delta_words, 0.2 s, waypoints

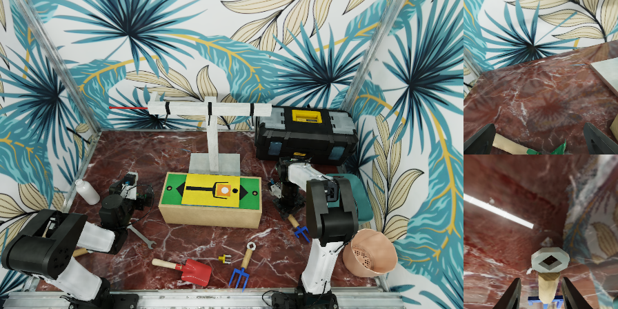R 229 871 404, 13 97 -18, 87 -2 50, 44. L -333 788 484, 3 23 97, 97 21 -8, 95. Camera 896, 1 78 62, 100 -2 0

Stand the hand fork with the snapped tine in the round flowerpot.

R right 3 down 4 away 4 tipaway 2 open 1 L right 0
